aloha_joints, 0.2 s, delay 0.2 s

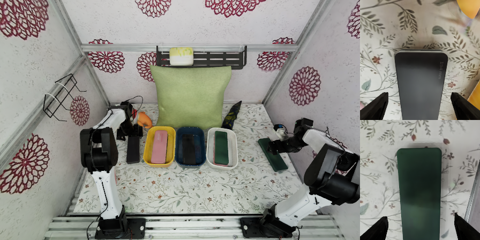R joints -30 103 72 -46 -9 -36, 339 -467 65, 27 2 -96, 13 -99 1, 85. L joints 4 124 101 -62 -1 -5, 429 332 46, 5 2 -100, 14 -99 -1, 86. Camera -57 58 793, 64 0 -77, -1 -100 0
[0.065, 2.165, 1.760, -1.086, -0.020, -0.096, 1.00, -0.516, 1.805, 1.258, -0.808, -0.158, -0.621, 0.99]

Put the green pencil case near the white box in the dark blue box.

[0.068, 2.146, 1.765, -1.089, -0.018, -0.099, 1.00, -0.516, 1.835, 1.260, -0.813, -0.160, -0.621, 1.00]
